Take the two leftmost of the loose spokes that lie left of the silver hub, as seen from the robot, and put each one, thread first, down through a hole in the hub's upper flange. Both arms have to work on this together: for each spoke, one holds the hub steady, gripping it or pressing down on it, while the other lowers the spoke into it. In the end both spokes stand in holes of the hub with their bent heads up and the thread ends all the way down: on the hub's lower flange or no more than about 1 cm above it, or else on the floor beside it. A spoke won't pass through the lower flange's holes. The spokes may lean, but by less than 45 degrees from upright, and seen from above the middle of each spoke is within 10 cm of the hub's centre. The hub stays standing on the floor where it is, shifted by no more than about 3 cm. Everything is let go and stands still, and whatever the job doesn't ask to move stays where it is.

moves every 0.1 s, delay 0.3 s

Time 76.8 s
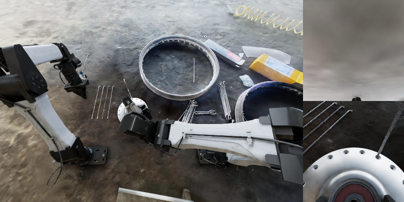C566 R473618289453559565581499559061 L402636315509589455598499518000

R504509502 L500488488496500500500
R504509502498501498490 L500488488496500500500
R504509502 L500489489497500500500
R504509502498501498490 L500492491497500500500
R504509502498501498490 L500493491497500500500
R504509502498501498490 L499493492
R504509502 L499493492
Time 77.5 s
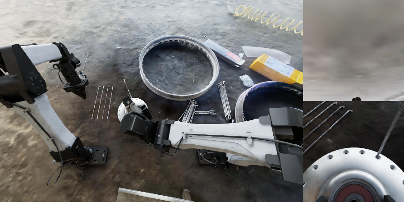C566 R473618289453559565581499559061 L402634314510589454598499518000

R504509502 L499493492
R504509502 L499493492
R504509502498501498490 L499493493
R504509502 L500494494
R504509502 L500496495
R504509502 L500497496
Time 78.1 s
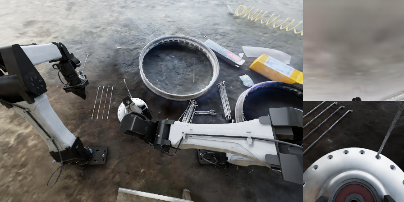C566 R473618289453559565581499559061 L402634313509588454598499518000

R504509502498501498490 L499498497
R504509502498501498490 L499498497
R504509502498501498490 L499498498
R504509502498501498490 L500498498
R504509502 L500498498
R504509502 L500498498
R504509502498501498490 L499498498
R504509502 L499498498
R504509502 L500498498
R504509502498501498490 L500498499
R504509502 L500498499
R504509502 L499498498
R504509502 L499498499
R504509502498501498490
R504509502 L502483498504500501490
